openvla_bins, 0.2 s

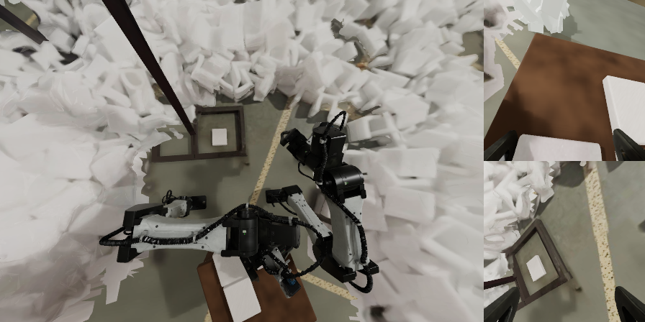R 191 -76 528, -18 -49 85, 73 52 45, 93. L 84 317 406, 26 91 33, -86 37 -34, 93. Camera 772, 4 -18 -98

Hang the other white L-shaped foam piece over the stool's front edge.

128 128 128 128 128 128 255 124 128 128 128 128 127 255
